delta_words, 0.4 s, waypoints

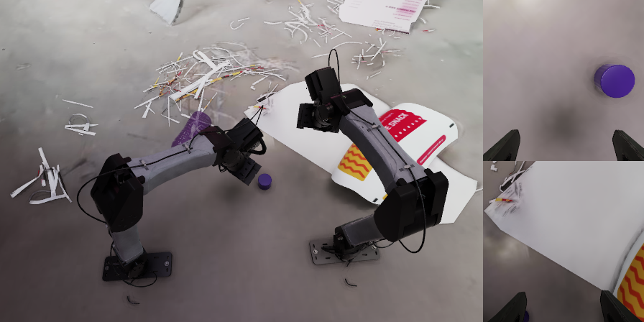R 200 694 519, 3 86 50, 99 5 -14, 69. L -21 795 417, 17 95 26, 80 2 -61, 84. Camera 898, -2 87 49, 100 2 0

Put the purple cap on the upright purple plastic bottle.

R left 94 down 79 near 97 tipnear 5 ccw 24 tipright 3 open 1 L left 147 up 25 away 90 tipnear 6 ccw 8 tipleft 3 open 5
